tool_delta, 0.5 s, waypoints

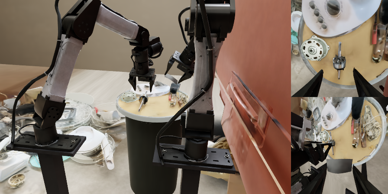R 114 252 829, -43 83 34, 86 50 -13, 59. L -11 328 890, 5 97 25, 98 1 -21, 66. Camera 404, 0 38 92, 100 0 0

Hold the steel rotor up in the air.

R500500500500500500459 L492499529500506502499
